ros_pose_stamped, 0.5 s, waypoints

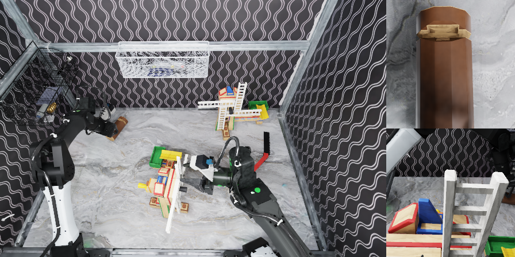R 210 -76 290, 20 96 -19, 98 -18 10, 46. L 555 315 69, 45 -20 -87, -37 -93 2, 66. Camera -101 -108 914, 62 1 -79, 1 -100 -1
right_pose: {position: {x: 0.2097, y: -0.0755, z: 0.2895}, orientation: {x: -0.573, y: -0.518, z: -0.512, w: 0.376}}
right_gripper: {position: 0.0463}
left_pose: {position: {x: 0.5545, y: 0.3148, z: 0.0688}, orientation: {x: 0.951, y: -0.181, z: 0.245, w: 0.057}}
left_gripper: {position: 0.0661}

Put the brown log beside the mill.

right_pose: {position: {x: 0.2099, y: -0.0755, z: 0.2894}, orientation: {x: -0.573, y: -0.519, z: -0.512, w: 0.376}}
right_gripper: {position: 0.0474}
left_pose: {position: {x: 0.5597, y: 0.3174, z: 0.0688}, orientation: {x: 0.950, y: -0.181, z: 0.251, w: 0.048}}
left_gripper: {position: 0.0665}
